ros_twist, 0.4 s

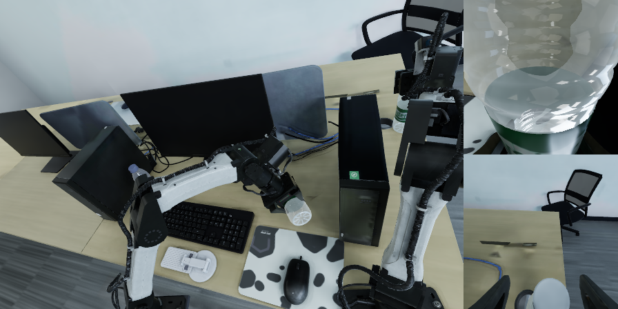R 554 -552 221, 95 -16 -26, -16 -99 -1, 73. L 245 -140 85, -6 -42 -91, 28 -88 38, 57. Camera -148 -180 710, 70 26 -67, 5 -95 -32

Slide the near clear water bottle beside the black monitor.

right_twist: {linear: {x: 0.000, y: 0.002, z: -0.002}, angular: {x: 0.00, y: 0.00, z: 0.00}}
right_gripper: {position: 0.072}
left_twist: {linear: {x: -0.008, y: -0.001, z: -0.002}, angular: {x: 0.00, y: 0.00, z: -0.01}}
left_gripper: {position: 0.016}
